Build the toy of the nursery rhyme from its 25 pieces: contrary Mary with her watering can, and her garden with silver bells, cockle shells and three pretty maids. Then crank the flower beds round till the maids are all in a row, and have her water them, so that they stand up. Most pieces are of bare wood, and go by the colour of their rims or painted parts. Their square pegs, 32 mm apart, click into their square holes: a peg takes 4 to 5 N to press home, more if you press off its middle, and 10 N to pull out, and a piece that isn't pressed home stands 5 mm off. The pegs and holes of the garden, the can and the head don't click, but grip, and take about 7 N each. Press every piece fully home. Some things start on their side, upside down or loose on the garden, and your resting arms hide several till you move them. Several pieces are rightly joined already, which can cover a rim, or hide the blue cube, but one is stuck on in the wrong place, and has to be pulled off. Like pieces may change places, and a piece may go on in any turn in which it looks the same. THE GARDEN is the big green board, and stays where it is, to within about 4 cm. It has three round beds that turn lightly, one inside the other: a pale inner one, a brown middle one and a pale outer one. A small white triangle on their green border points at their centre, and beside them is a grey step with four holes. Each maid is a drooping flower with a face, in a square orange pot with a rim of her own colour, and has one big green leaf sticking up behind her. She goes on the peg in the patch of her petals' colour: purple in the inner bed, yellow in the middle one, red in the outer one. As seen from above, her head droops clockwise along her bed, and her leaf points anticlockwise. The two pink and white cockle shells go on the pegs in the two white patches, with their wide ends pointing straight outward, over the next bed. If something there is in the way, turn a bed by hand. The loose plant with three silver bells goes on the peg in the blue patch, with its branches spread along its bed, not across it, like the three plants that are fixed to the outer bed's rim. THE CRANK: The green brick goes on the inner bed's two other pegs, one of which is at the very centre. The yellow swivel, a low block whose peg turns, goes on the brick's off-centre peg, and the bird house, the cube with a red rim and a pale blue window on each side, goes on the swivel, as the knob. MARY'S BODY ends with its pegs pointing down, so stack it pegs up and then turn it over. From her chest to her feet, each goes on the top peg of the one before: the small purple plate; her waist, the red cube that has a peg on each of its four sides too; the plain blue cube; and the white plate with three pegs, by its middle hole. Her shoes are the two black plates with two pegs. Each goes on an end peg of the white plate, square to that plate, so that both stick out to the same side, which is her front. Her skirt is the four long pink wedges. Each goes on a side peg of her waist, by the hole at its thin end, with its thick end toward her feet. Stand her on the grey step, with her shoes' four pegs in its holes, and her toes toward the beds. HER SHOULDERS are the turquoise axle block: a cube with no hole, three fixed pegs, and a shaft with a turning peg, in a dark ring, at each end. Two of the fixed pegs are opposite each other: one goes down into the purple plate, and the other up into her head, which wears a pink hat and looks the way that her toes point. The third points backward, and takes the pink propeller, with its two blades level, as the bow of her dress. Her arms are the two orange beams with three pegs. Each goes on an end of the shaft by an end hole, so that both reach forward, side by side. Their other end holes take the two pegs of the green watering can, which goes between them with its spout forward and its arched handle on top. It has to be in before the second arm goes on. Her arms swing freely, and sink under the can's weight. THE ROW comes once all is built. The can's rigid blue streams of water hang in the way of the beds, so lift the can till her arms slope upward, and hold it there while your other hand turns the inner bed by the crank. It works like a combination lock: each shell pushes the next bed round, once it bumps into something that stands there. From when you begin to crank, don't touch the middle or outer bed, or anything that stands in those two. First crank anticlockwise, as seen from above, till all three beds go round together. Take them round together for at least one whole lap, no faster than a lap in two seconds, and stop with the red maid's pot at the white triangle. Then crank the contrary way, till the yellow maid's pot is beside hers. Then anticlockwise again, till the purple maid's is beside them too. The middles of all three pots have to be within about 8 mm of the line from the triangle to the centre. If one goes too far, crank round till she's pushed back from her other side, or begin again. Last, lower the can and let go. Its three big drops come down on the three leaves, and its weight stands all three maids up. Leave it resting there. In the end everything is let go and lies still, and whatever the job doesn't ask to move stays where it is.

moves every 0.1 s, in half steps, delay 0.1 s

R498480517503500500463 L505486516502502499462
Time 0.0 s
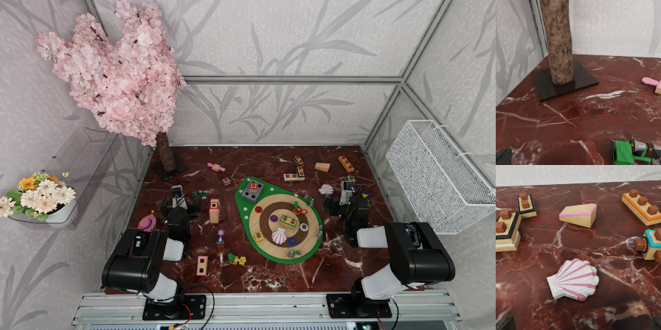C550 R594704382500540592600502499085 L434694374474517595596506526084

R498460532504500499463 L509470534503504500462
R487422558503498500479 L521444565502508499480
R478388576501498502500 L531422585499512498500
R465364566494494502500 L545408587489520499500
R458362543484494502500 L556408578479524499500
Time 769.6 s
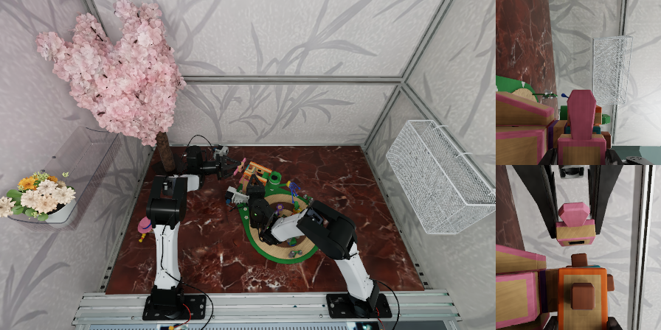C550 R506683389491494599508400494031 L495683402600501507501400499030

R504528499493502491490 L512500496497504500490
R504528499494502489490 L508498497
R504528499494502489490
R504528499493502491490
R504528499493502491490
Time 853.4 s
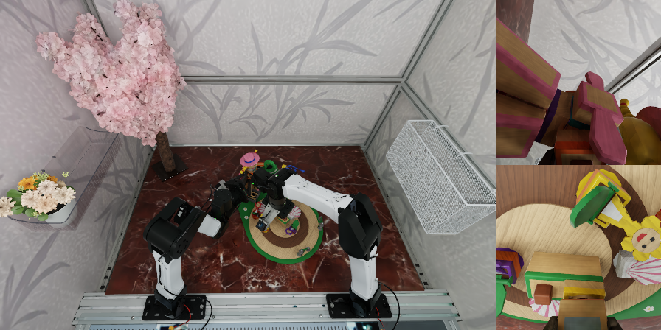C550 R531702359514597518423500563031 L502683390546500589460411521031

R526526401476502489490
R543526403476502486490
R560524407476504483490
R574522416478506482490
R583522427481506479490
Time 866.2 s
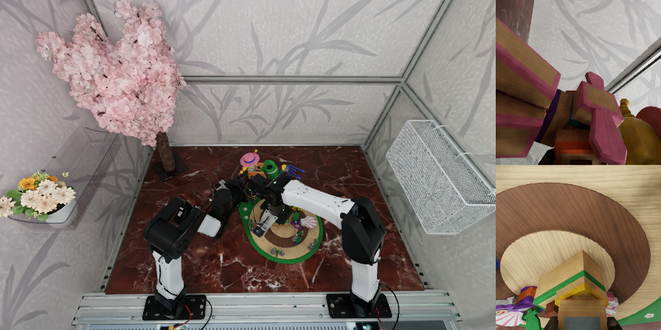C550 R530702355513597518423498564031 L502683390546500589460411521031

R498518501
R498518501
R500518500
R500518500
R500518500
R500518500
R500518500
R500518500
R500518500
R500518500
R505520483489500496490
R510524467484498492490
R514522459484498492490
R519522452485498491490
R527522443485500491490
R539520436485500491490
R549520436484502490490
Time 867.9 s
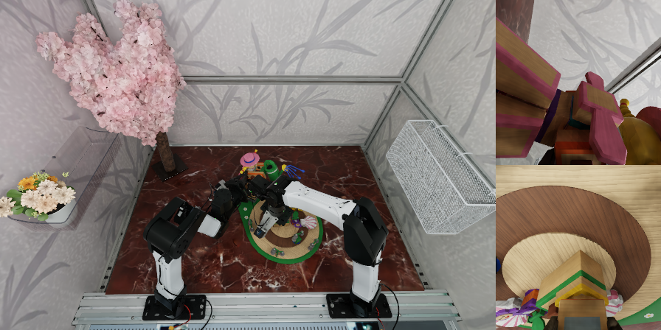C550 R531702352512597519422497563031 L502683390546500589460411521031

R555520444487502490490
R558518460488504491490
R558518470491504492490
R553516486492504493490
R549516495492502496490
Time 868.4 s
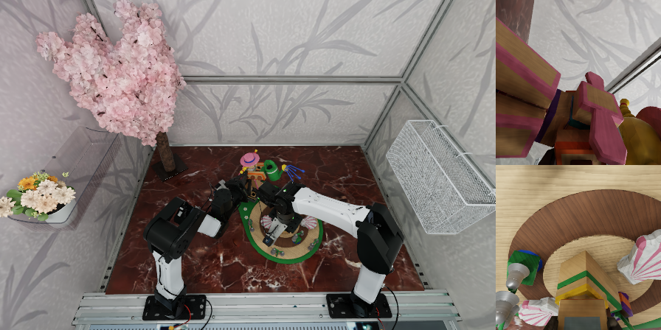C550 R540702347515597517424500564031 L502683390546500589460411521031

R540516502493500498490
R533516507493498498490
R523516507493496498490
R519516508492494499490
R515516506492496499490
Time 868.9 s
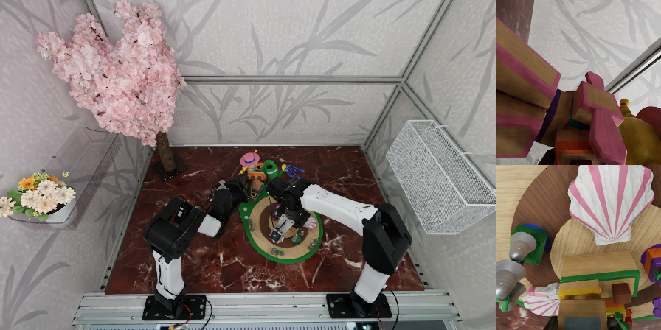C550 R545702352514597518424499565031 L502683390546500589460411521031

R511516507492496499490
R506514511494498499490
R504514518497500500490
R501514514
R500514510
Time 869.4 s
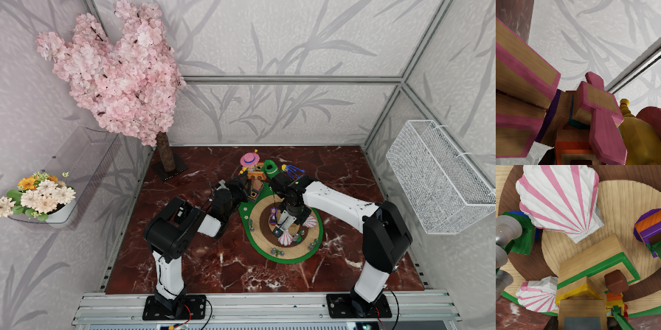C550 R546702355513597518423498564031 L502683390546500589460411521031

R499514506
R498514501
R500514500
R500514500
R500514500
R500514500
R500514500
R500514500
R500514500
R500514500
R500514500
R500514500
R502518483490500497490
R506520465483498495490
R502520458485498497490
R502520450485498497490
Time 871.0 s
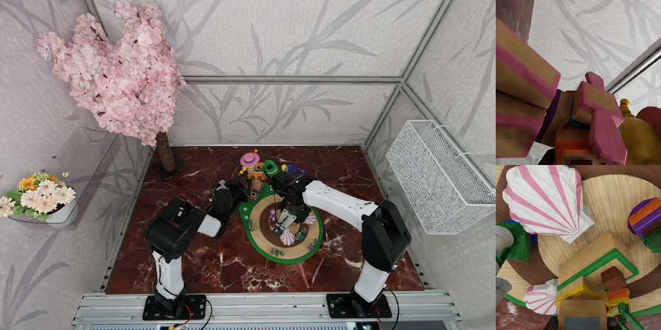C550 R546702355513597518423498564031 L502683390546500589460411521031

R496518442486500495490
R488518436488500497490
R477518439488500497490
R467516442488502501490
R461516454490502503490
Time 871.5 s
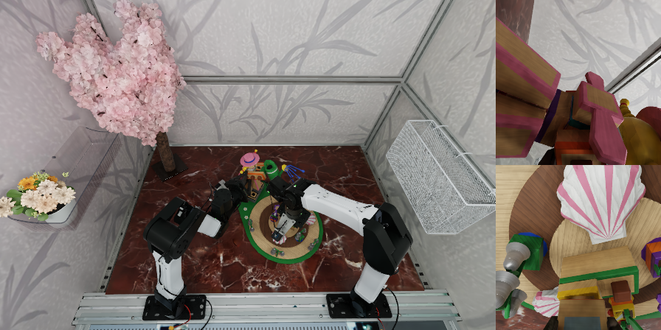C550 R544702350515597518423501563031 L502683390546500589460411521031

R457516465491502505490
R457516475491502505490
R457516481491502505490
R457516488491502505490
R458516492494500505490
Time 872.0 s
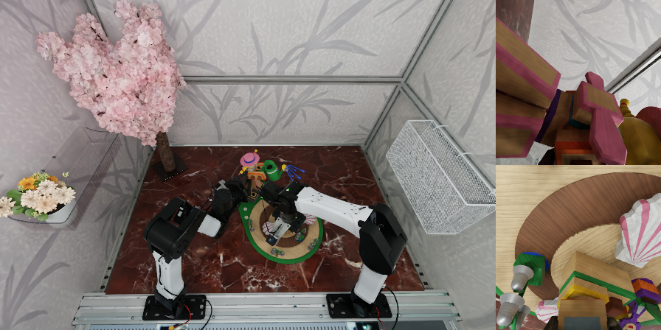C550 R540702347517597517423502564031 L502683390546500589460411521031

R461516495495500507490
R463516496495500507490
R469516496496500508490
R473516498496500508490
R475516497498500507490
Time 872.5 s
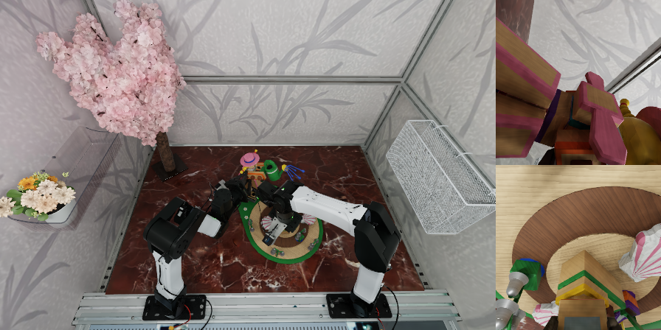C550 R538702347517597515424503564031 L502683390546500589460411521031

R476516499498500507490
R476516499497500505490
R476516499497498505490
R476516499498498507490
R476516499498498507490
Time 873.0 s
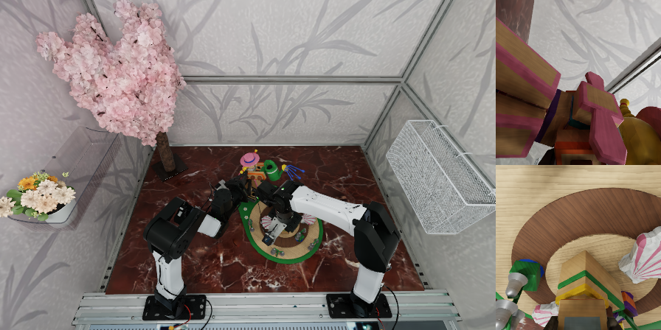C550 R538702347517597515424503565031 L502683390546500589460411521031

R478516497498500507490
R478516497
R478516497
R478516497497500505490
R474516500
R470516503
R469516506
R469518509
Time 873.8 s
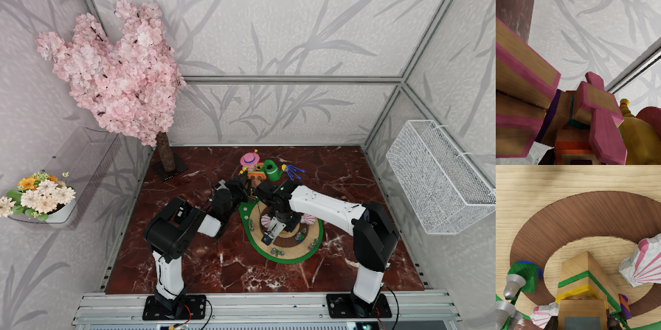C550 R536702347515598514424503564031 L502683390546500589460411521031

R477518506
R480518503
R484518502
R486518501
R486518501
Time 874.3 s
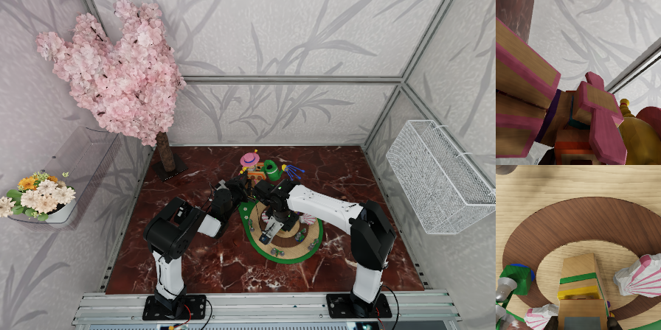C550 R535702347515598514423502564031 L502683390546500589460411521031

R486518501
R486518501
R486518501
R486518501
R486518501
R486518501
R486518501
R486516501
R486518501
R488510501
R493504501
R494498499500500503490
R499490498
R499492498
R499492498
R498496497498500504524
R499498496497500502524
R499498496497500502521
R497498492
R494498492
R494498492
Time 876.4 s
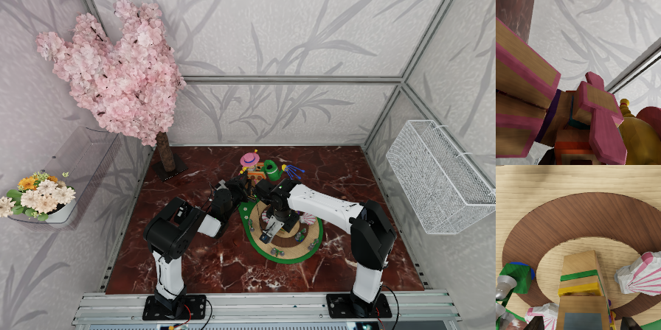C550 R535702348515598514424502565053 L502683390546500589460411521031

R494498492
R494498492
R494498492
R494498492
R497498492
R498498494
R500498497
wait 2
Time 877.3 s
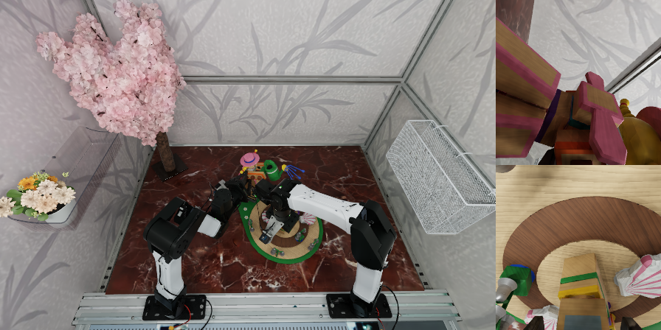C550 R535703347514598513424503564053 L502683390546500589460411521031

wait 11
R496478495498500501500
R494460492497500502500
R491438492
R485422494
R493414491504500505500
R503410485
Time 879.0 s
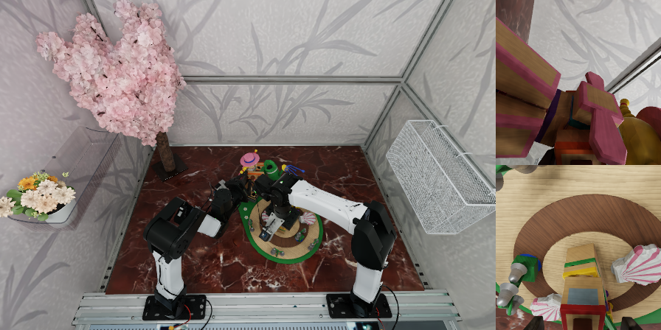C550 R534692347513598512423502564053 L502683390546500589460411521031

R537410479
R566410477
R580426475500500497500
R582440479
R562466482499498493500
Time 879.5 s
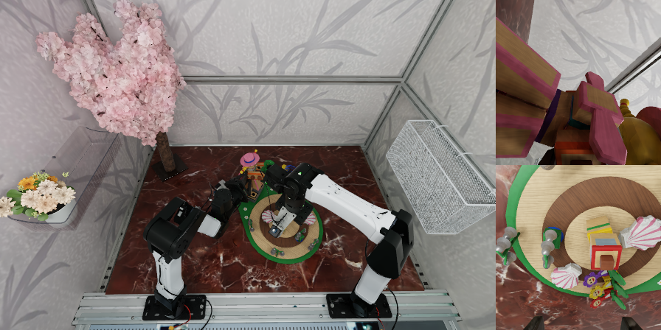C550 R543677343511598514423499564053 L502683390546500589460411521031

R546484487498498491500
R522498496499498493500
R507502505
R502502506
R501500507
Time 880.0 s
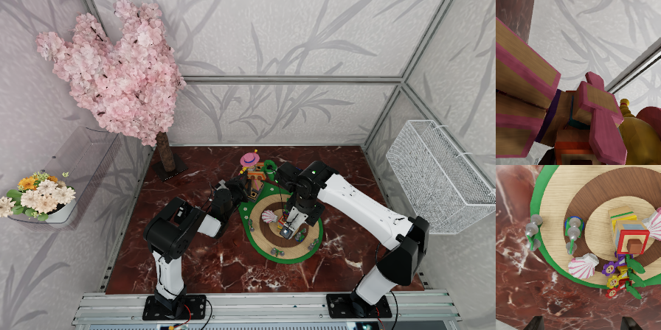C550 R548676341513598512423502563053 L502683390546500589460411521031

R501500507
R501500507
R501500507
R501500507
R501500507
R501500507
R499500506
R498500504
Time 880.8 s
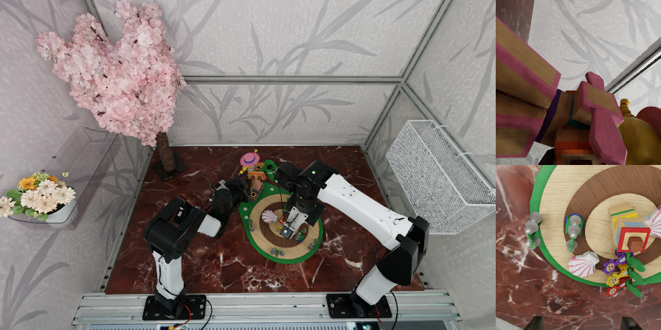C550 R548675341514598513423502563053 L502683390546500589460411521031

R498500504
R498500504
R498500504
R498500504
R498500504
R498500504
R498500504
R497500502
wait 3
L499502498502498506490
L499502498504498512490
L499502498509498521490
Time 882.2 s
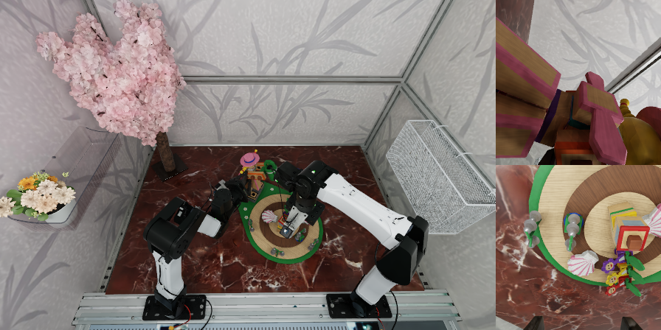C550 R548675342514598513423502563053 L502683390546500589461410520030

L497502500513498530490
L497502500519498541490
L497502500524498547490
L500502500525498551490
L499502498526498553490
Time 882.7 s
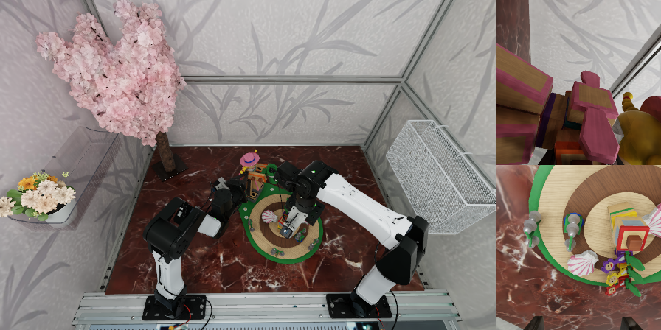C550 R548676342514598513423502563053 L502683390546500589482402509030

L497502500526498553490
L497502500526498553490
L497502500525498549490
L497502500523498546490
L497502500521498540490
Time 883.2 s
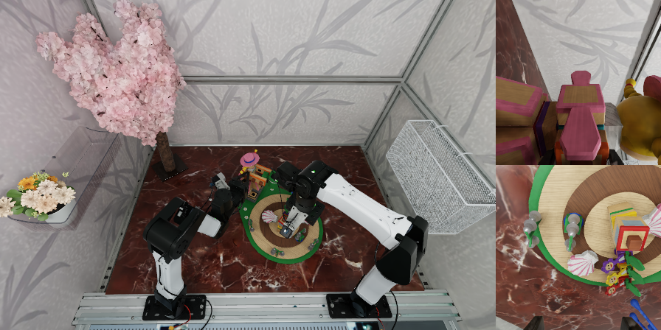C550 R548676342514598513423502563053 L502683390546500589507400497031

L497502500518498536490
L497502500516498530490
L497502500515500529490
L497502500513500526490
L497502500513500523490
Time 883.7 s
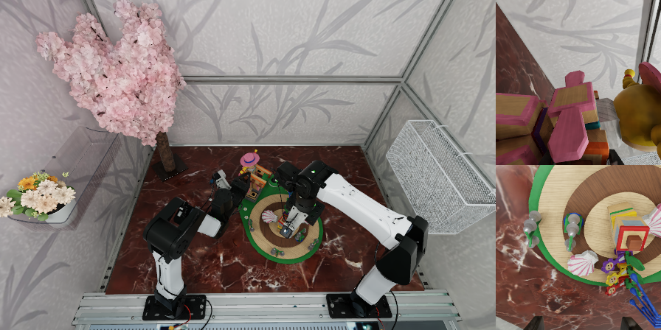C550 R548676342514598513423502563053 L502683390546500589524404488031

L497502500510500520490
L497500500509500518490
L497500500510500515490
L497500500508500514490
L497500500506500511490
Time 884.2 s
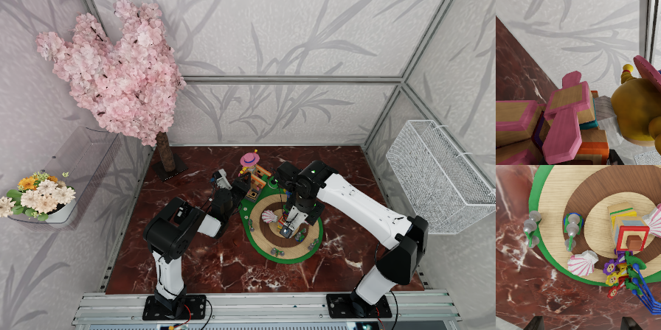C550 R548676342514598513423502563053 L502683390546501589532406484031

L497500500505500509490
L497502500505500506490
L497500500504500505490
L497500500
hold
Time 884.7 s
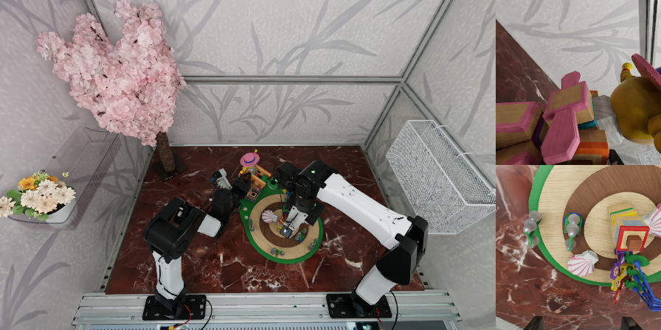C550 R548676342514598513423502563053 L502683390546501589533407483031

hold
L497500500505500506490
L497500500503500508490
L499500498503500508490
L497502500505500506490
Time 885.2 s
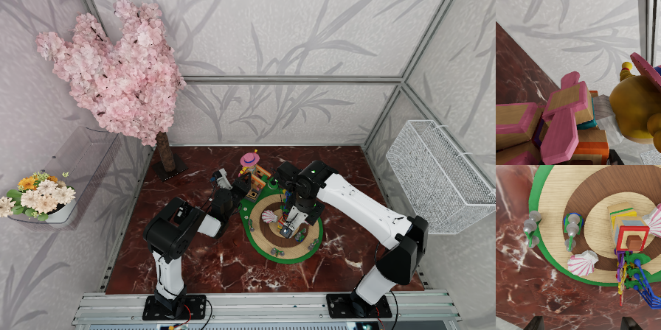C550 R548676342514598513423502563053 L502683390546501589536408482031

L497500500504500505490
L498498497
L498498497501500502514
L498498497501500502512
L498498497501500502511
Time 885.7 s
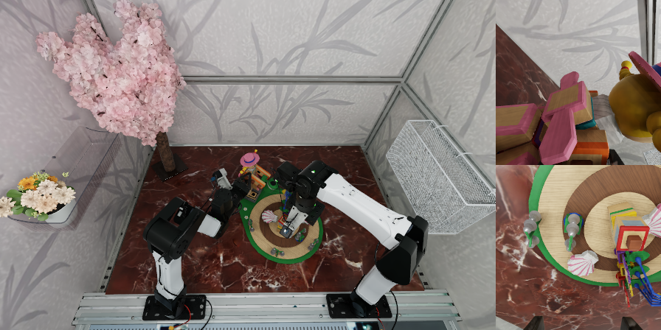C550 R548676342514598513423502563053 L502684390546502589538409483042

L498490497
L498490497
L498490497
L494488492
L490488485
L485488471
L479488460
L471484447
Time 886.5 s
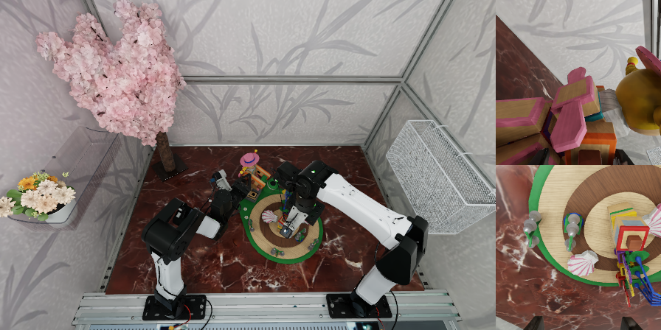C550 R548676342514598513423502563053 L500686386546505589539409485042

L468480436506500498500
L467458435512500496500
L469440435517500492500
L475438446517500492500
L480444452515500493500
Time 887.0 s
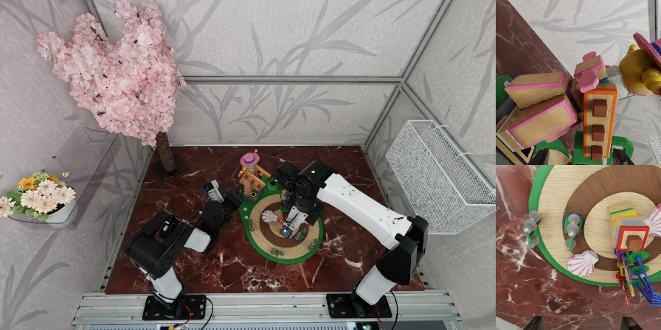C550 R548676342514598513423502563053 L493685375545507589540409486042

L488454469513500495500
L496464478512500496500
L500474487509502495500
L504474489509502495500
L504472489512502496500
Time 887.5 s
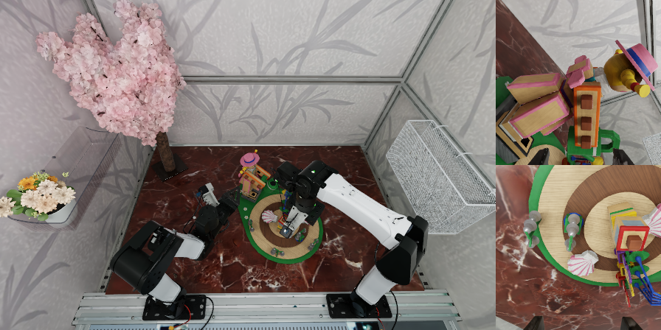C550 R548676342514598513423502563053 L491684372544506590540409486042

L505468491512502496500
L505468491512502496500
L505466491513502495500
L505466491513502495500
L505466491513502495500
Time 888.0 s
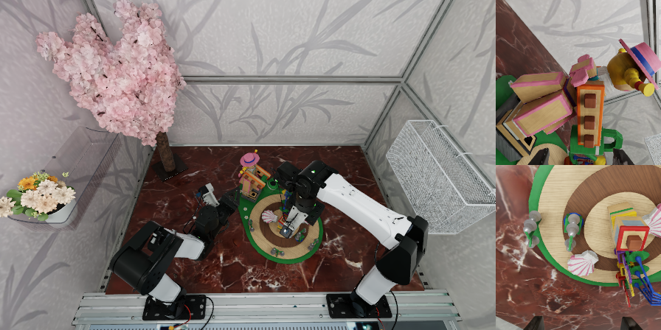C550 R548676342514598513423502563053 L491684372544507590541410487042

L505464491513504495500
L505466491513504495500
L507464489513504495500
L505466491513504495500
L505466491513502495500
L507466489513504495500
L505466491513504495500
L505466491513504495500
L505466491513504495500
L505466491513504495500
L505466491513502495500
L507466492512502493500
L506468495511502494500
L505474496509502495500
L505476496509502495500
L505478496509502495500
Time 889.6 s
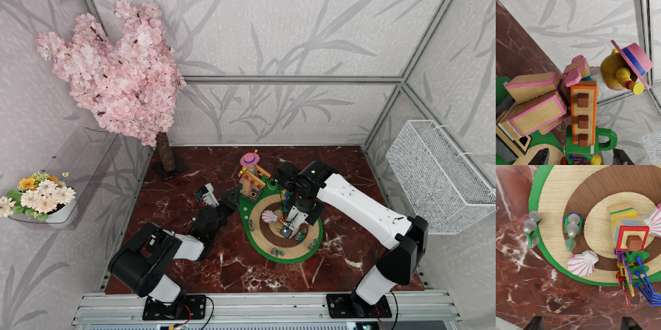C550 R548676342514598513423502563053 L491682372544504590540409485042

L505478496509502495500
L505478496508502497500
L505480496508502497500
L503480498508502497500
L503482498506502495500
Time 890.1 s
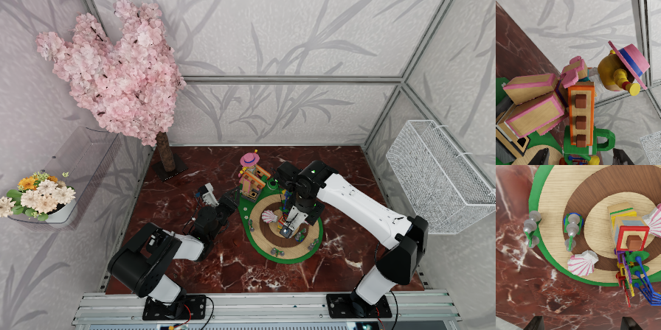C550 R548676342514598513423502563053 L491681372544503590539409484042

L503482498506502495500
L503482498506502495500
L503482498506502495500
L503482498506502495500
L503484498505502496500
L503488498
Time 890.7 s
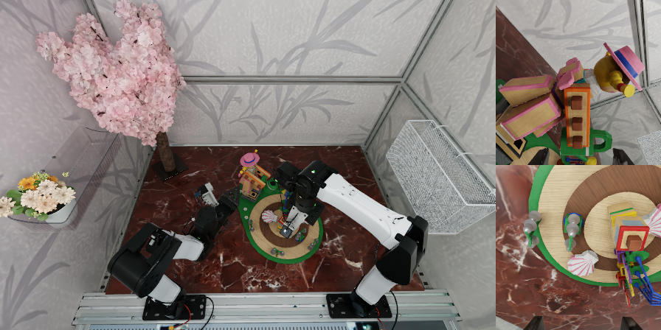C550 R548676342514598513423502563053 L491681372544502590539409483042

done
